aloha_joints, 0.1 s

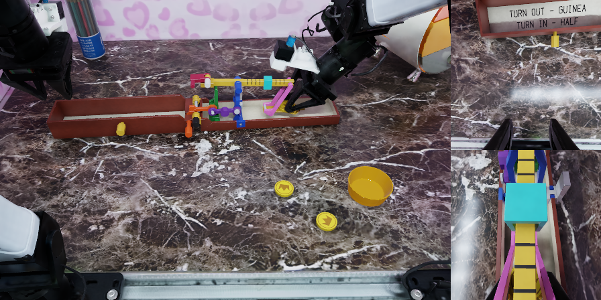R joints 15 124 87 -40 -40 -70, 401 -81 45, -1 66 -75, 100 0 -1, 33. L joints 3 75 73 -76 1 4, 249 316 193, 20 0 -98, 0 -100 0, 37. Camera -219 45 540, 70 1 -72, 0 -100 -2
[0.054, 1.305, 1.275, -1.321, 0.017, 0.069, 0.40, 0.261, 2.170, 1.527, -0.700, -0.699, -1.222, 0.35]

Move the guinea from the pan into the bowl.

[0.054, 1.305, 1.275, -1.321, 0.017, 0.069, 0.40, 0.252, 2.159, 1.550, -0.734, -0.701, -1.232, 0.31]
